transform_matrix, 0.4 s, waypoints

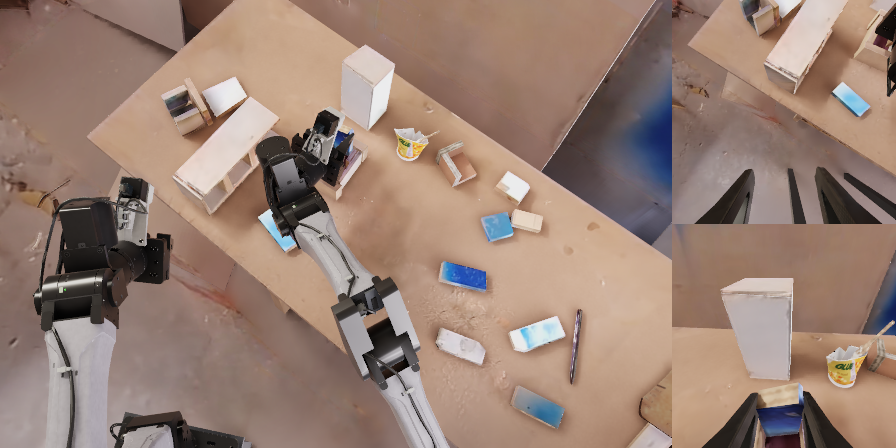R 592 72 102, 90 -37 -24, -39 -92 -2, 36. L 288 310 205, 56 5 -83, 9 -100 0, 52. Camera 56 -29 1060, 35 7 -93, 20 -98 0
right matrix: 0.209 -0.389 0.897 0.592 -0.111 -0.921 -0.374 0.072 0.972 -0.022 -0.236 0.102; gripper: 0.036
left matrix: 0.825 0.086 0.559 0.288 0.074 -0.996 0.045 0.310 0.561 0.004 -0.828 0.205; gripper: 0.052

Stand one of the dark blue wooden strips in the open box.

right matrix: 0.233 -0.381 0.895 0.589 -0.093 -0.925 -0.369 0.072 0.968 0.002 -0.251 0.087; gripper: 0.025
left matrix: 0.824 0.087 0.560 0.288 0.074 -0.996 0.045 0.310 0.561 0.004 -0.828 0.205; gripper: 0.053
